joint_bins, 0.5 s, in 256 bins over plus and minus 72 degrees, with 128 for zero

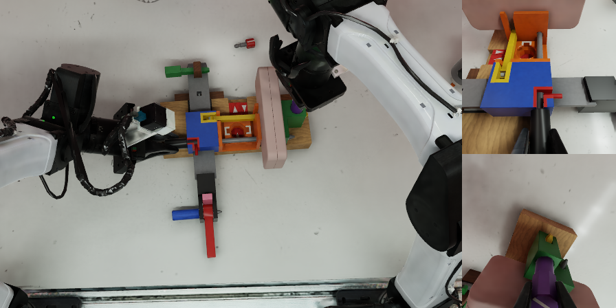R joints 26 111 97 -77 0 88, 328 -147 126, 0 -1 -100, -89 -46 1, 22. L joints -20 101 41 2 53 52, 276 63 53, 5 -87 -50, -100 -5 0, 16. Camera 0 0 854, 31 -5 -95, -3 -100 4

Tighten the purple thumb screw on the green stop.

128 127 127 129 127 142 0 128 128 128 128 128 128 0
